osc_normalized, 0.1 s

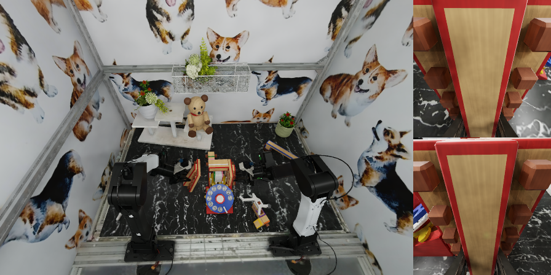R 306 -84 65, 0 96 -27, 100 0 1, 31. L 306 153 78, -1 -83 -56, -100 -3 7, 31. Camera -130 71 884, 65 -2 -76, -3 -100 0

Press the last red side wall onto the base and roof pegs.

[0.000, 0.000, 0.000, 0.000, 0.000, 0.000, 1.00, -0.017, -0.014, -0.032, -0.060, -0.003, -0.005, 1.00]
